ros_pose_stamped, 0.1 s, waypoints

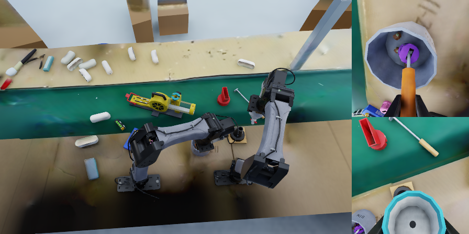R 236 -321 233, 35 -14 -93, -35 -94 1, 56. L 135 -64 113, 14 10 -98, -96 -23 -16, 18. Camera -193 49 982, 48 -1 -88, -6 -100 -2
right_pose: {position: {x: 0.2358, y: -0.3211, z: 0.2328}, orientation: {x: 0.966, y: -0.173, z: 0.187, w: 0.039}}
right_gripper: {position: 0.0560}
left_pose: {position: {x: 0.1353, y: -0.0642, z: 0.1126}, orientation: {x: -0.785, y: 0.614, z: -0.027, w: 0.083}}
left_gripper: {position: 0.0176}

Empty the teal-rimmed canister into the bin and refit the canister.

right_pose: {position: {x: 0.2362, y: -0.3212, z: 0.2329}, orientation: {x: 0.967, y: -0.171, z: 0.185, w: 0.035}}
right_gripper: {position: 0.0145}
left_pose: {position: {x: 0.1296, y: -0.0694, z: 0.1027}, orientation: {x: -0.842, y: 0.536, z: 0.006, w: 0.055}}
left_gripper: {position: 0.0000}
